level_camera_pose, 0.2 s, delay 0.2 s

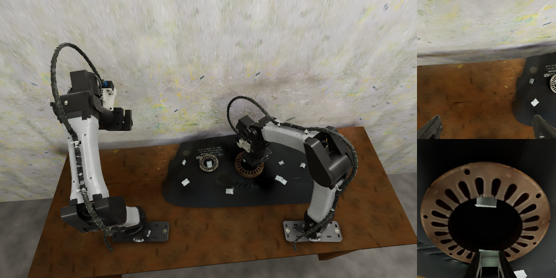R 175 889 456, 4 100 -4, 82 -1 58, 20. L -309 619 470, -2 88 47, 100 1 1, 93. Camera 929, -1 84 55, 100 2 0
R544722364504600496582499558020 L423655368498588547600501501093

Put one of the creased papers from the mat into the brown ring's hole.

R543722365500600499579501562018
